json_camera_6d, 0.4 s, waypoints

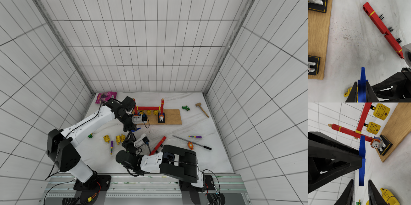R -148 203 695, -14 -67 72, 35 65 67, 23. L -120 171 697, 35 63 69, 16 68 -71, 15. Camera 794, -1 -64 -77
{"right": {"position": [-0.148, 0.203, 0.695], "rotation": [0.924, -0.352, -0.148, 0.355, 0.649, 0.673], "gripper": 0.023}, "left": {"position": [-0.120, 0.171, 0.697], "rotation": [0.921, -0.364, -0.138, 0.163, 0.681, -0.714], "gripper": 0.015}}

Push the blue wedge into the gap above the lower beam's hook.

{"right": {"position": [-0.151, 0.193, 0.705], "rotation": [0.925, -0.351, -0.147, 0.354, 0.648, 0.674], "gripper": 0.022}, "left": {"position": [-0.120, 0.171, 0.697], "rotation": [0.922, -0.362, -0.137, 0.162, 0.682, -0.714], "gripper": 0.000}}
